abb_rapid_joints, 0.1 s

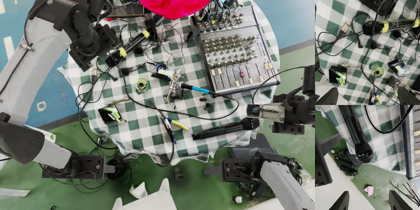R joints -8 56 57 -82 -3 -94, 153 -322 168, 17 4 -99, 98 -8 16, 56. L joints -21 95 97 -80 -1 -60, 318 192 219, 21 -6 -98, 62 -77 18, 82. Camera -13 22 803, 29 0 -96, 2 -100 0
T_ROB_R: MoveAbsJ [-8.3,55.7,57.0,-82.2,-3.3,-93.9], vmax, fine, tool0;
T_ROB_R: g_MoveTo 55.5;
T_ROB_L: MoveAbsJ [-21.1,95.2,97.3,-79.6,-1.1,-60.3], vmax, fine, tool0;
T_ROB_L: g_MoveTo 81.9;

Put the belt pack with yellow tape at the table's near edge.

T_ROB_R: MoveAbsJ [-8.3,56.1,58.2,-82.2,-4.6,-93.7], vmax, fine, tool0;
T_ROB_R: g_MoveTo 56.6;
T_ROB_L: MoveAbsJ [-24.3,99.9,100.5,-77.9,0.9,-72.9], vmax, fine, tool0;
T_ROB_L: g_MoveTo 77.1;
